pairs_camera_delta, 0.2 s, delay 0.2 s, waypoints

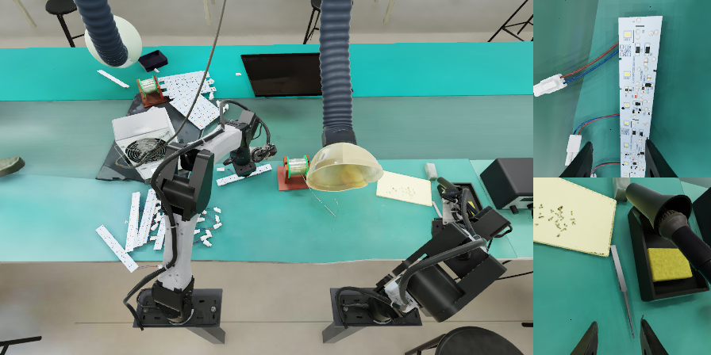R 520 132 853, 33 -13 94, 94 -8 -34, 33. L -77 -29 1006, 2 38 93, 35 86 -36, 42. Camera 842, -1 -56 -83

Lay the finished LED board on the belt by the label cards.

R: position x=+12 y=+2 z=+16 rotation rx=+0.3 ry=+0.3 rz=-0.2 grip=-8 | L: position x=+7 y=-14 z=-23 rotation rx=+1.8 ry=+2.4 rz=-1.1 grip=+4
